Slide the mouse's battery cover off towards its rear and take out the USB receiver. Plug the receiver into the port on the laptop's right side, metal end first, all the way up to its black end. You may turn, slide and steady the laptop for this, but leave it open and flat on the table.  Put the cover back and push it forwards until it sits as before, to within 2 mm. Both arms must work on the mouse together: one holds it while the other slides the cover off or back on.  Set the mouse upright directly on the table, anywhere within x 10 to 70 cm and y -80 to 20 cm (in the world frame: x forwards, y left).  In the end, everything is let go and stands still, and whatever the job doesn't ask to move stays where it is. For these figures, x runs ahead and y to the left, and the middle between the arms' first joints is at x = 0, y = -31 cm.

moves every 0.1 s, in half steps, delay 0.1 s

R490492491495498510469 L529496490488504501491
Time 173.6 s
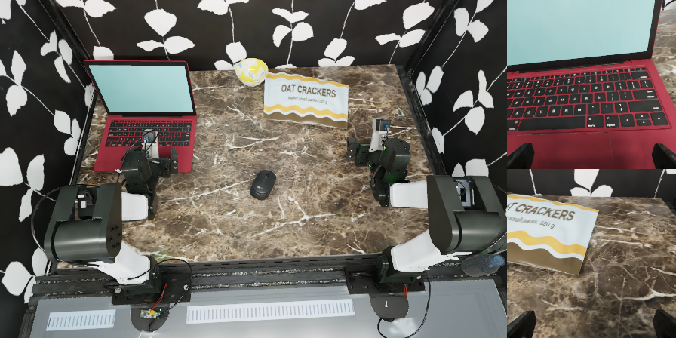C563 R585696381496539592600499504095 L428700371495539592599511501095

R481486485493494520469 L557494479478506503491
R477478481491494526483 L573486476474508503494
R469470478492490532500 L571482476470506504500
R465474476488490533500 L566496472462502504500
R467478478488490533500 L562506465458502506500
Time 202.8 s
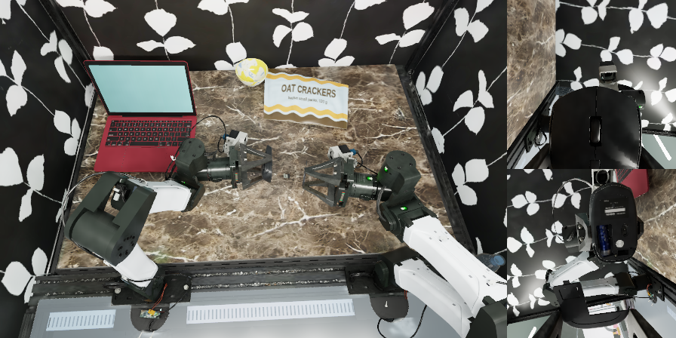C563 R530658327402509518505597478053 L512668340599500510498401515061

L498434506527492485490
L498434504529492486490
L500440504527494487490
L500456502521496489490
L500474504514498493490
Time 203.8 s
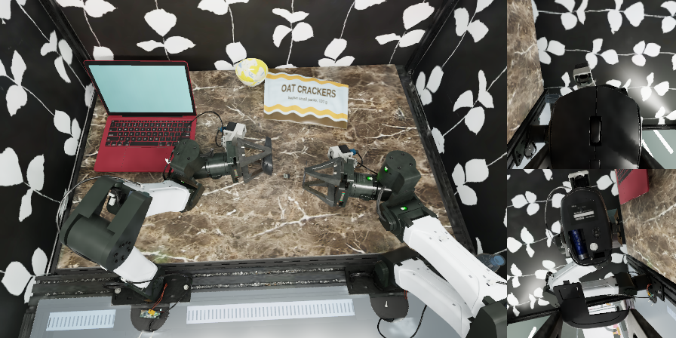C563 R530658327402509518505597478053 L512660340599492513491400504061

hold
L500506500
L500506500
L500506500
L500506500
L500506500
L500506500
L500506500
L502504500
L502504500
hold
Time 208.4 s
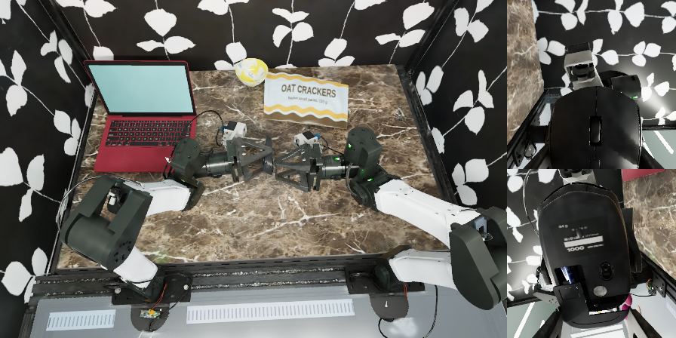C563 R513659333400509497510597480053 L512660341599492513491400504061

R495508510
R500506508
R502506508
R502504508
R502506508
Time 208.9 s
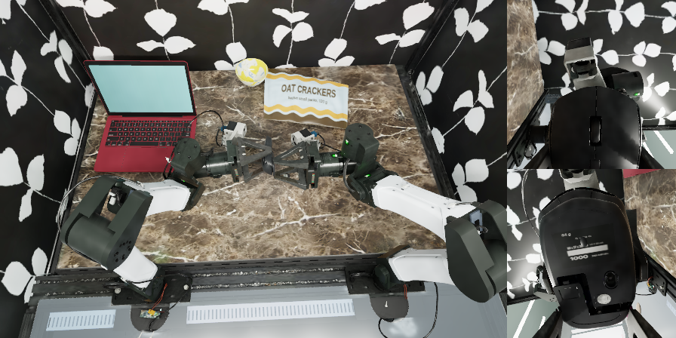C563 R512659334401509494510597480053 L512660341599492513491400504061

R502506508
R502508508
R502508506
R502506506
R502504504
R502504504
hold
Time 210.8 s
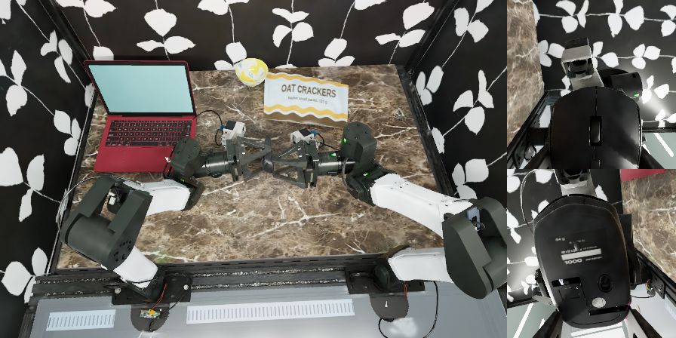C563 R512660335401510496511597479053 L512660342599492515491400504061

R509500519500508500500 L500500494
R509500521500508500500 L500500494
R511500521500508500500 L500500494
R511500521500508500500 L500498494
R509500519500508500500 L500500494
R507500520500508500500 L500500494
R505500518500508500500 L500500494
R501500516500506500500 L500500494
R501500514
R501500512
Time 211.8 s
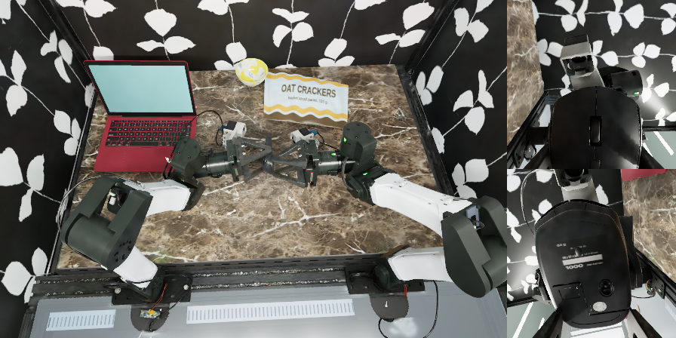C563 R512660335401510495510597480053 L512660341599492514491400504061

R501500512
R501500512
R501500512
R501500512
R501500512
R501500510
R501500510
R501500510
R500500506498502500500
R500500502
R502500502498500500514
R504500500498500500514
R514498497500498500509
R517494477500488500500 L499500514498490500490
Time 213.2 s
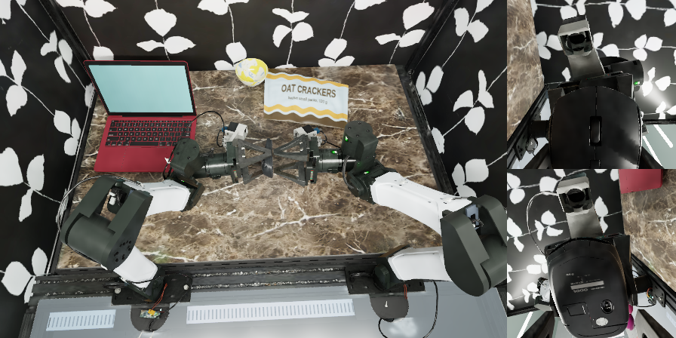C563 R513660339401511502510597479066 L512660338599492509492400503061

R514494469500484502500 L499498520498488500490
R514490461502480502500 L499498520498488500490
R513486455504478504500 L499498518498488500490
R513484453504476504500 L499500514498492500490
R513484451504476506500 L500498508
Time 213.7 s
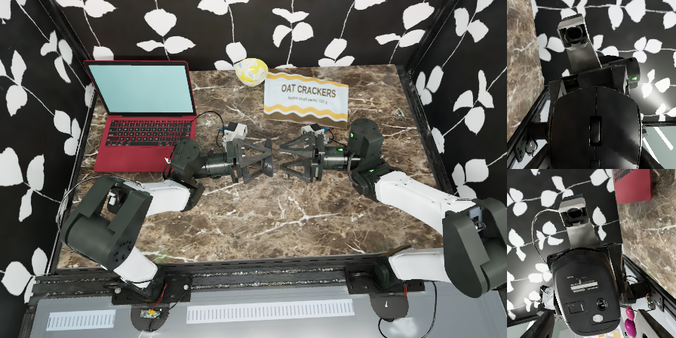C563 R517661343401512507510597476066 L512660340599492512491400503061

R513488449504474504500 L500500504
R511488449504474504500
R505490448502474504500
R499490448502474506500
R495490450502474506500
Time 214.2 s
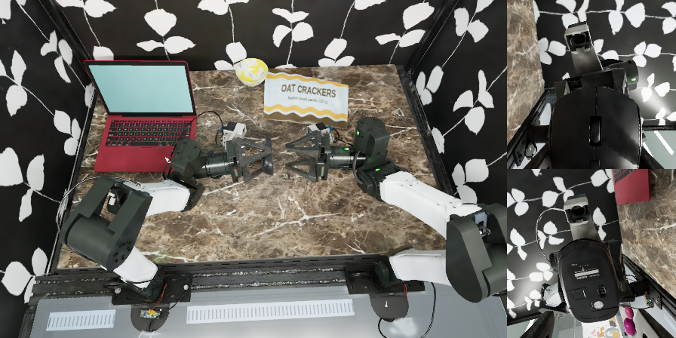C563 R520660343401513507511597476066 L512660341599492514492400504061

R495490452504476506500
R495490452504476506500
R496490456504478504500
R498494464502482504500
R498500472500486502500
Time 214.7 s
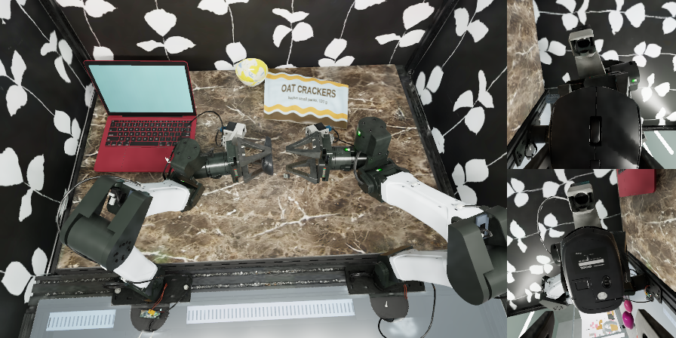C563 R520658340401511502510597479066 L512660341599492514492400504061

R497506480496490500500
R499506488
R498504494
hold
hold
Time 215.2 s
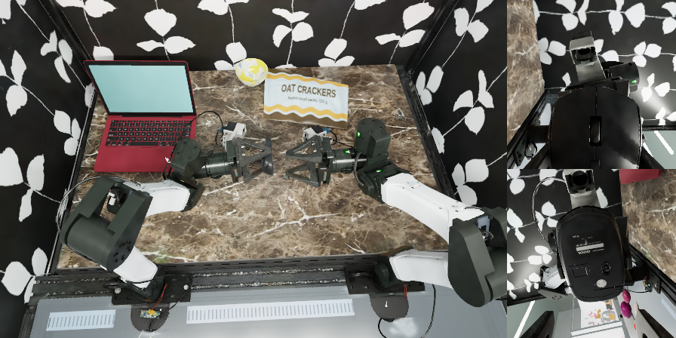C563 R519659336401510496511597479066 L512660341599492514492400504061

hold
hold
hold
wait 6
R520498503500502500495 L494512494503502516490
R540496504500502500495 L485526487504504532490
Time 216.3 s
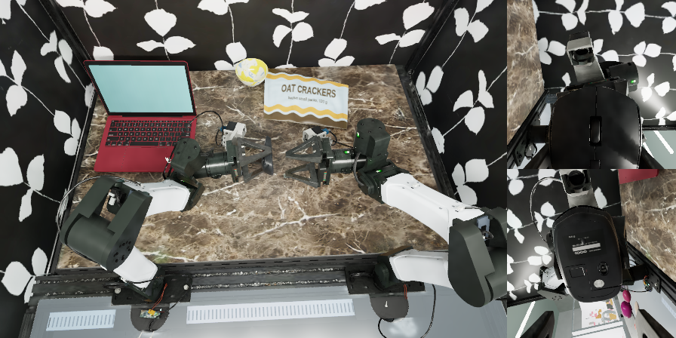C563 R519659336401510496511597478065 L512660341599493513492400504061

R554498503504500500491 L479538481506506544490
R558502501506496500491 L475554481503508552490
R544514500516488499491 L473578480497508560490
R530518502526482497491 L471596474490508564490
R520524507538478496491 L466600466490508566490
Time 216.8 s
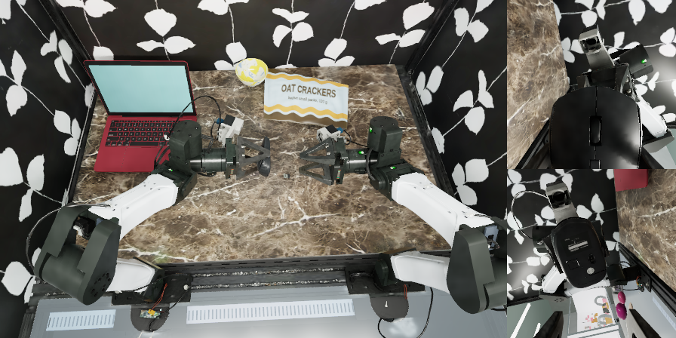C563 R528660338401512498512598483050 L510660339598514511515401492061

R516538507542476494491 L462596464492506566490
R516546505546476495492 L460588464494506566490
R516546499548476495495 L460582462496508564490
R516542499550478497500 L458578462496508564490
R516540501550478497500 L458576458496510564490
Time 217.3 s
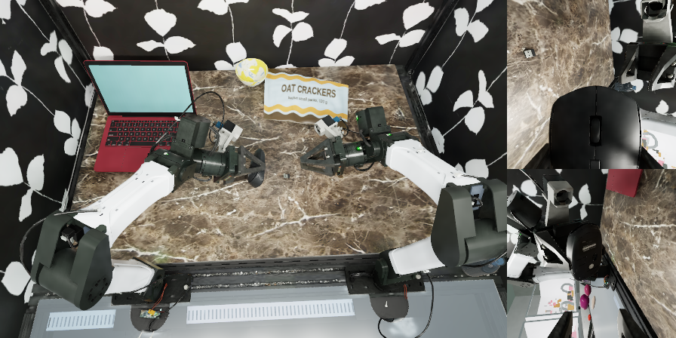C563 R530667342403520490519597514037 L504671336588547509547413489061

R518540505552480495500 L456576459496508566490
R517540511550482493500 L456578461496508566490
R517540513550482493500 L454582463496506566490
R515542517550482493500 L452586465496506566490
R515544519548482493500 L450590467496504566490
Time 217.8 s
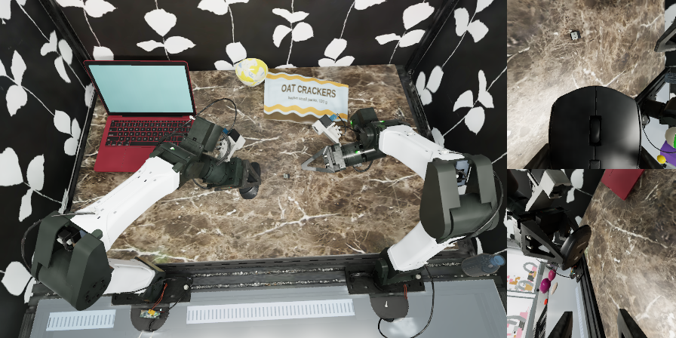C563 R531675343405529485519585549037 L500679331568573508573434481061

R517544521548482493500 L450590471496504566490
R515542523548482493500 L447588473498504566490
R513542525548482493500 L447584473500504568490
R509540523546482493500 L445582473500504568490
R505540526548484493500 L443580473500502568490
